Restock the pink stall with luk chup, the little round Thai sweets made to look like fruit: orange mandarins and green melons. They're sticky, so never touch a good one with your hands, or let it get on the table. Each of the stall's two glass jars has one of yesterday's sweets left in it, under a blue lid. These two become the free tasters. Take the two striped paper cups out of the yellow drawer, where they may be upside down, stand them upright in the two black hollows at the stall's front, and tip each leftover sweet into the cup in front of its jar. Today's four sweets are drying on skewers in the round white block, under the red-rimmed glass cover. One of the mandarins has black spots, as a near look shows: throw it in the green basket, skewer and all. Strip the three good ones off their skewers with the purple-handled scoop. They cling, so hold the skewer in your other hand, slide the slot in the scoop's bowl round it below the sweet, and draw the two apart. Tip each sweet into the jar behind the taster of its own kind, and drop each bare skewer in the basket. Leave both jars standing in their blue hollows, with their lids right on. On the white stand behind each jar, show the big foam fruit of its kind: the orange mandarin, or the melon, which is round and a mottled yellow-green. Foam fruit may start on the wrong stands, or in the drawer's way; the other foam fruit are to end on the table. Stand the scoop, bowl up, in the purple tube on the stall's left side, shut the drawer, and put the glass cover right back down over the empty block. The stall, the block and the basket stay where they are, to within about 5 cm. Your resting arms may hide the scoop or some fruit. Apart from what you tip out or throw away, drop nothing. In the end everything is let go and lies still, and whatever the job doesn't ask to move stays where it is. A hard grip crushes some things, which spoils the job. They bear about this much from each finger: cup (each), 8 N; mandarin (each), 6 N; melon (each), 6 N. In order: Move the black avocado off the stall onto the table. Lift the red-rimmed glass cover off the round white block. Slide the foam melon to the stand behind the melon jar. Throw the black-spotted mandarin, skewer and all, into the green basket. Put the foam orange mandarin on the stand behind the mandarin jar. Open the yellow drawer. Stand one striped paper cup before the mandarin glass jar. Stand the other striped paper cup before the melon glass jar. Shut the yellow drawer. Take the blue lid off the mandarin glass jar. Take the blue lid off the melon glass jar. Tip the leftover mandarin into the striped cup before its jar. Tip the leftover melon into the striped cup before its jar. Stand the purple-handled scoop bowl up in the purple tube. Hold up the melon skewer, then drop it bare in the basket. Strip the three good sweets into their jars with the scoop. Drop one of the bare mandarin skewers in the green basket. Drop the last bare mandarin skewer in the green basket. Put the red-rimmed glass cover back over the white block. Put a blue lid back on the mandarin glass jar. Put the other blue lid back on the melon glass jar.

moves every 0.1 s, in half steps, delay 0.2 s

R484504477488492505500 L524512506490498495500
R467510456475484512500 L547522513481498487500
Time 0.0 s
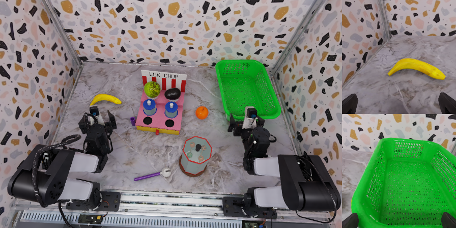C558 R582681363504517598600491497094 L423684365467520592594512531094

R462492446477482514494 L570510523481498483500
R461494449477482514494 L572492529487496483500
R463508452475484512494 L568488528487496483500
R463508458475484512492 L566490524487496485500
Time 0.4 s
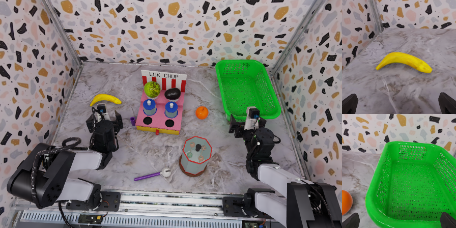C558 R579675358499519598600493502091 L432686367471528591596510527094

R463490460479486511493 L568492524485496487500
R461476462483486511500 L572494523483496489500
R470484474487490509500 L545500515486494493500
R470488472482492507494 L545498513486494495500
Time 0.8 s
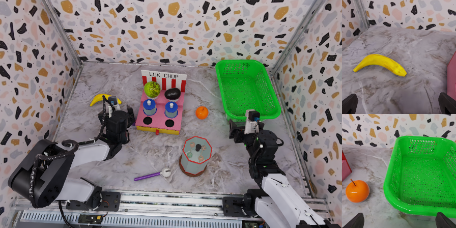C558 R574673351491526596599498510081 L445683372476535591597504524094

R468488468480492507494 L553498513484496495500
R463474460480492507500 L571490519484498493500
R478474469486496507500 L553490513488498495500
R474474468482498503494 L549492509486496497500
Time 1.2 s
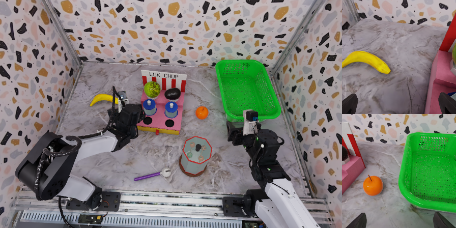C558 R569671348485531594599501516076 L453683375478541588597503523094

R467476462478498501494 L553496507482494499500
R455466455476496502494 L569488513480494499500
R455464451476498500489 L577484513480496499500
R456470447474498498491 L573486507476496502500
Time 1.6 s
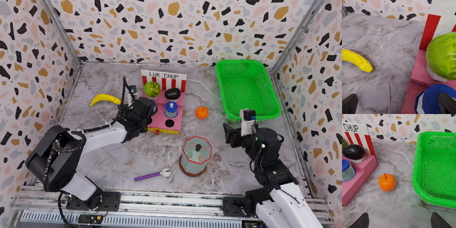C558 R561664342478537590597503522070 L467680378482549585598500521094

R458474445474500496500 L568492503474496504500
R462486444472502494492 L568494501474496504500
R462500444471502492494 L568496501474496504500
R464506444471502490500 L570498501472498504500
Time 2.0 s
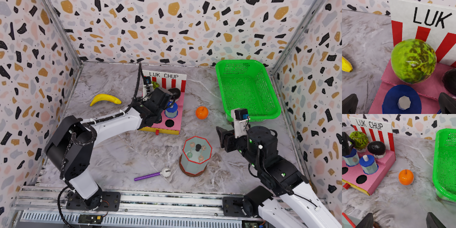C558 R550656334470546584595505531059 L481676381484557581598500520094

R485506461481506491500 L544502495478498503500
R485508461483506491494 L544504495480498501500
R481514457483504491494 L544504497484498501500
R471512454483498491500 L559496508486498499500
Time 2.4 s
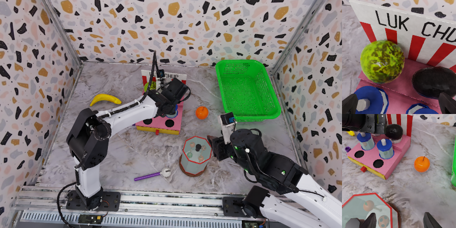C558 R541657325468558575593505536053 L493674384484564575598501520094

R478510463486500493500 L552498505488500499500
R486506473491502493495 L536506502490500501500
R487500479494502494495 L522514499492498503500
R487498483498500496500 L518518499494498502500
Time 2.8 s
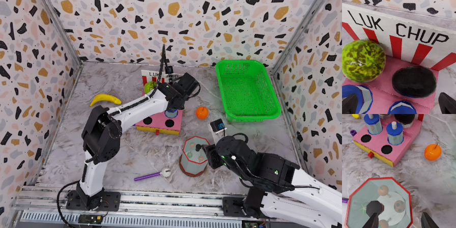C558 R535660319467566568591503541049 L502672386486567573598500519094

R491494489498502498500 L520516501
R493492490500502500500 L520512501
R493490492500502500500 L518508501498500498500
R493492492500500500500 L516506501
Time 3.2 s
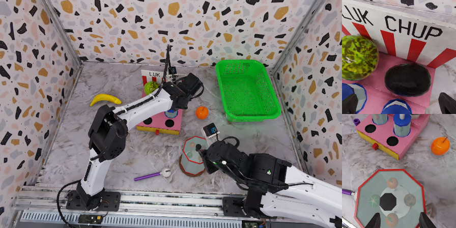C558 R532663315468570563590501544044 L505675386485569571598501519094

R491492493500500500500 L516508503
R494490494 L518506505
R496488496 L514506501
R502486500 L508504499
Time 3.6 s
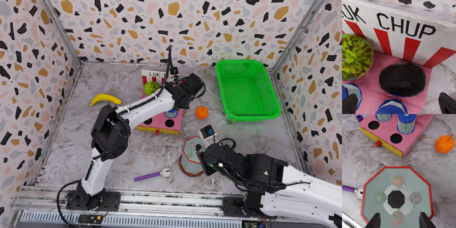C558 R530663313468572562589501546044 L507676387486570570598500519094

R504486504 L504502498
R504486504
R504486504
R504490504
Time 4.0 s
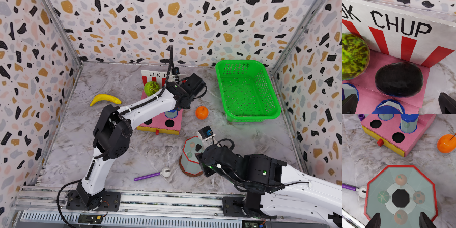C558 R529663312467572561589501546044 L508676387487570570598500519094

R504496502
hold
hold
hold
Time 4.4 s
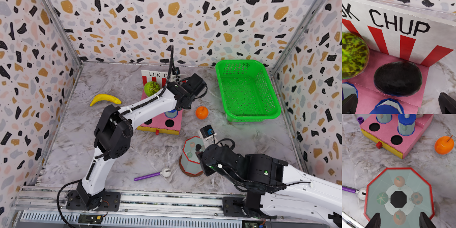C558 R529662313468571563589501545044 L509676386486570570598500519094

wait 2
R491488511502498500500 L500510524502502500500
R481480521506498502500 L499522544504504500500
R481482519506498502500 L499522542504504500500
R480506523 L497526538
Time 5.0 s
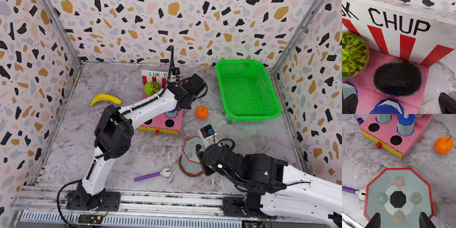C558 R529661313468571563590501545044 L509677387486570570598500519094

R482524523504498504500 L492522533
R483528523 L494520524
R489538515500498500500 L493528518
R491536511498496498500 L491532515
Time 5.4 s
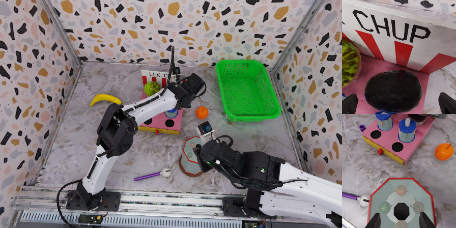C558 R527661316467569565590501544044 L509680391487569571598500518094

R494536506496496496500 L491532513
R496536506496496494500 L491530513
R496530504496496496500 L489524513
R496526502 L489526511
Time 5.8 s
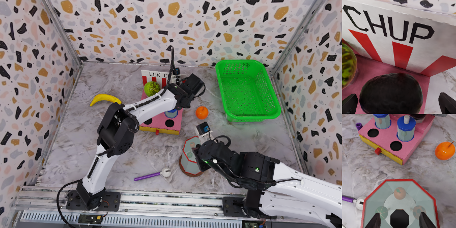C558 R527664317468569565590500544044 L510682393488569572598499518094

R496520500 L487530511496500504500
R496518500 L485532511
R496518500 L487532511
R496518500 L489522509
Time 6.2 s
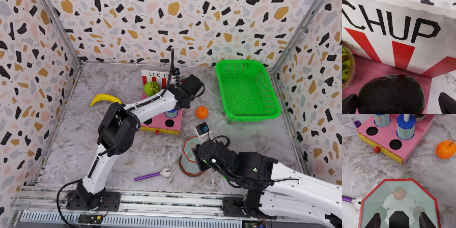C558 R527666318468569565590500544044 L509684394487569571598500518094

R496516500 L490516507
R498508500 L490514507
L488516505
R500500500500500500494 L488516505
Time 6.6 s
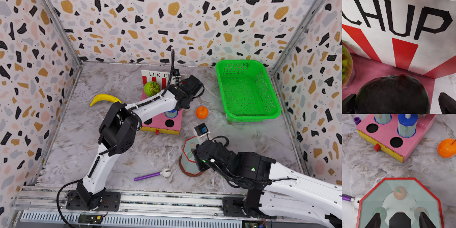C558 R526668318468570564589500545044 L509686394487569571598500518094

R500502500500500500494 L490512505
R500502500500500500488 L496502504
R502502500500500500488
R502500500500500500488
